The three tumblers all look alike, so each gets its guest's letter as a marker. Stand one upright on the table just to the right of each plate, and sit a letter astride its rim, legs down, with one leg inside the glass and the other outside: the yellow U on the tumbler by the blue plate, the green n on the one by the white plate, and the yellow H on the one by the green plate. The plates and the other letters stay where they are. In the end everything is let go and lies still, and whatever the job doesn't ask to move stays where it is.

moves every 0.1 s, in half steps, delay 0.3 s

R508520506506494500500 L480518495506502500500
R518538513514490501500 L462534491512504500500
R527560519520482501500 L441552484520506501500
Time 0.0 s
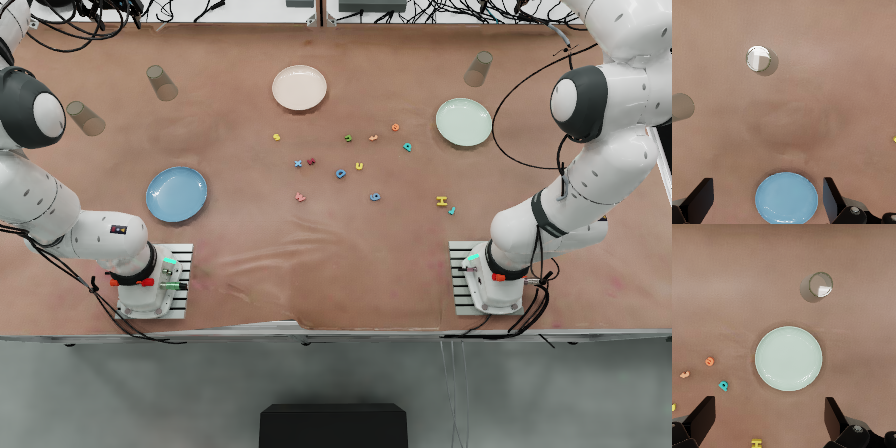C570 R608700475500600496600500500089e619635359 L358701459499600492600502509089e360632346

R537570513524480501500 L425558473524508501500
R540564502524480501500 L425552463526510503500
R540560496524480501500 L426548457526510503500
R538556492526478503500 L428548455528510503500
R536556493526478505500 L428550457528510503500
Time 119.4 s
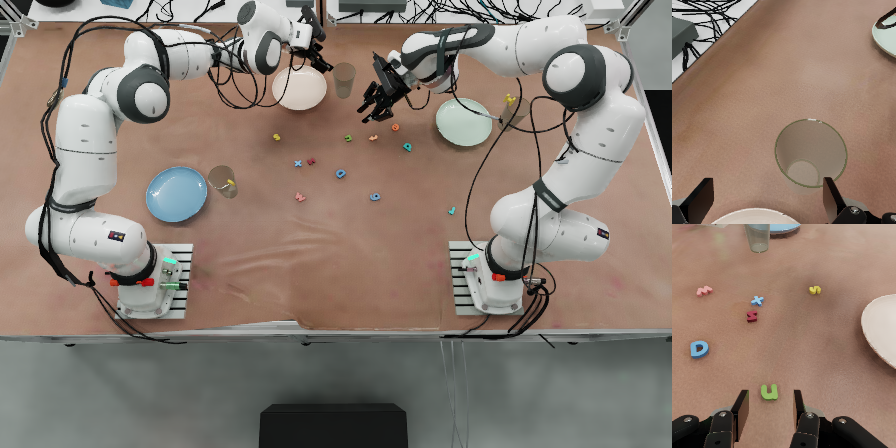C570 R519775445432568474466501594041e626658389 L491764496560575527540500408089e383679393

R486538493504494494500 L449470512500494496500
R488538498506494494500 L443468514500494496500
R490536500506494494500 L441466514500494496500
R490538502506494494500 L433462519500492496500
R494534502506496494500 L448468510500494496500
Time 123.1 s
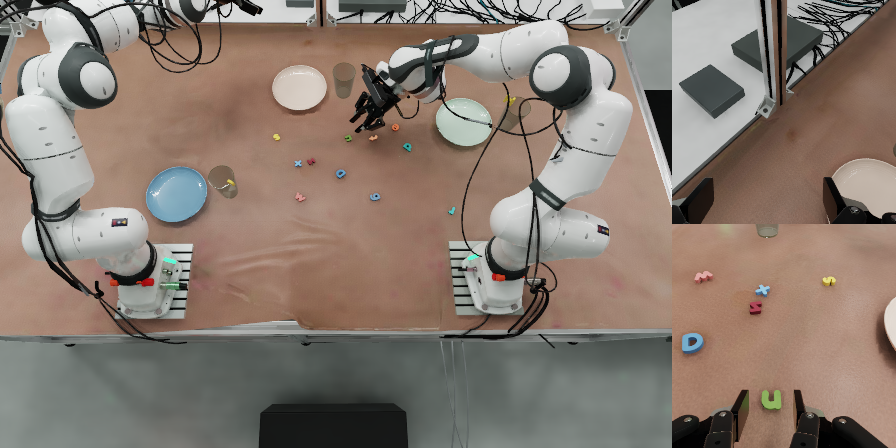C570 R514783442435571473461500592041e622662393 L433737526551574544565500424089e361665389

L504498498
L504500498
hold
hold
hold
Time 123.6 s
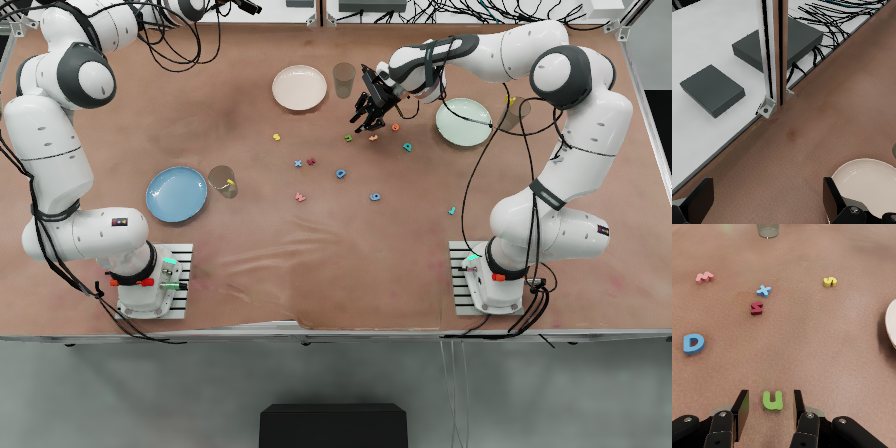C570 R515783441435571472461500592041e622662393 L433736526551574544565500424089e360664389

hold
hold
hold
hold
R494514496
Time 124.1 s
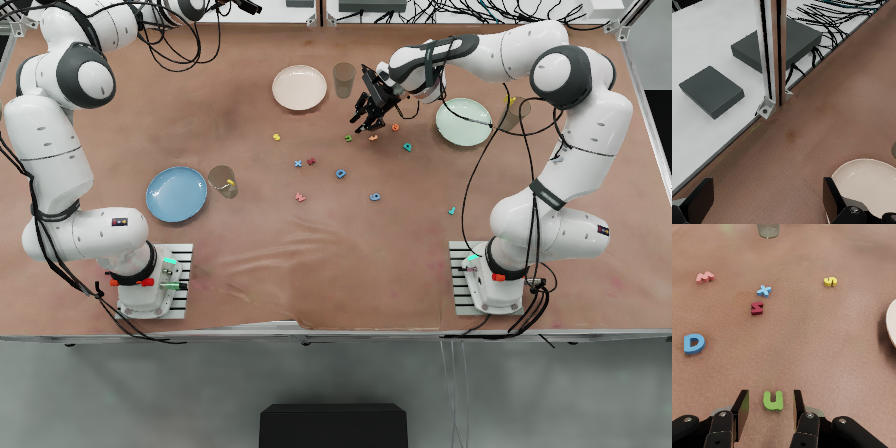C570 R515783441435570472461500592041e622663393 L433736526551574544565500424089e360664389

R486528493500496500500
R480540491
R472552493
R470558495
R470562501502498500500
R474554507
R475548513
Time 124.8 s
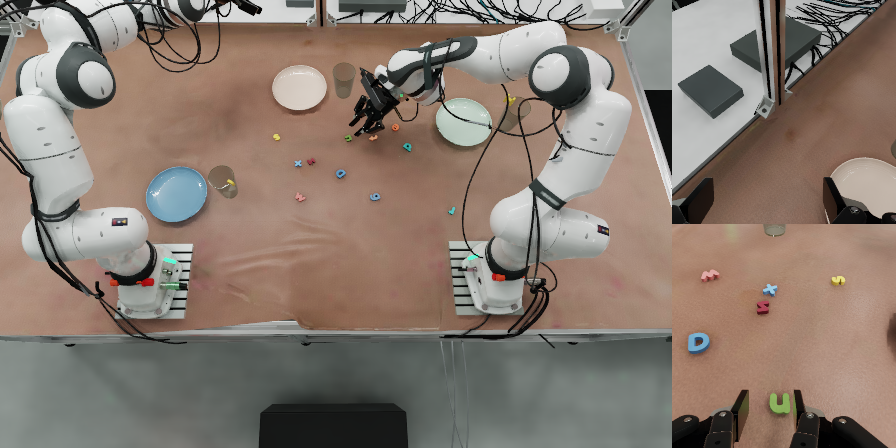C570 R514786439436571471459501591041e622663394 L433737525551574544565500424089e360664389

R477542517
R479540517
R479540517
R479542517
R479542515
